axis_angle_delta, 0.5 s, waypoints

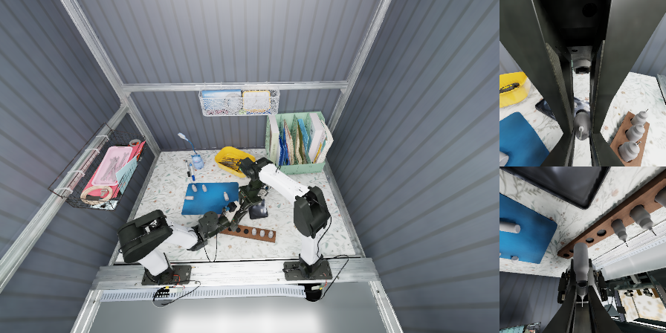R 235 -32 155, -31 40 -86, -83 -56 3, 15. L 236 -34 118, 56 -81 -18, -82 -57 -1, 19. Camera -130 -60 892, 63 -1 -77, -3 -100 -1

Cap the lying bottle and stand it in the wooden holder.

right position: 1.2 -1.5 -0.6; rotation: -0.72 -0.70 0.02 6.8; gripper: 0.9
left position: 0.0 0.0 0.0; rotation: -0.85 -0.37 0.38 0.6; gripper: 1.5
